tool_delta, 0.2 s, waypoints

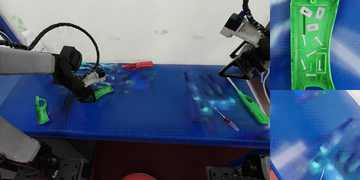R 267 315 333, -43 83 35, 62 0 78, 93. L -204 536 381, 27 95 16, 58 -3 -81, 42. Camera 555, -2 79 61, 100 3 0

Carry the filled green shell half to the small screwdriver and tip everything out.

R500500500500500500500 L538522474499501512495
